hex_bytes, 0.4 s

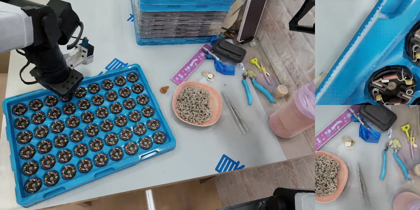R 295 228 289, -10 87 49, 98 1 19, 95. L -183 522 297, 0 100 1, 85 0 -52, 14. Camera 553, 9 88 47, 99 -11 0

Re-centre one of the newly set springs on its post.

8008008008008008000007FA805804800800800D98
